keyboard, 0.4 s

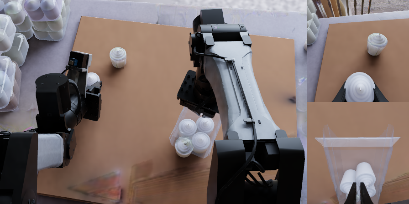R 103 723 328, 0 100 -2, 91 0 -40, 8. L -142 768 418, 23 52 82, 96 -1 -26, 35. Camera 806, 0 90 44, 100 0 0

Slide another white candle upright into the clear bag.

R> x8 L> d25 r5 s38 i1 e3 x6
